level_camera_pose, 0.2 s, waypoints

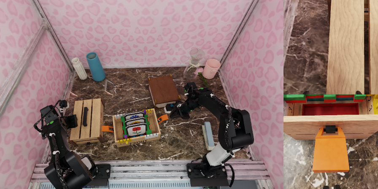R 158 830 401, -61 78 -11, -18 0 98, 7. L -409 819 380, -8 82 56, 99 0 15, 49. Camera 940, -2 83 55, 100 2 0
R539708350439578489482500598007 L398705345492582556599500515049

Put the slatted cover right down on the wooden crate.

R539708350439578489482500598008 L404697345492582557599500514050
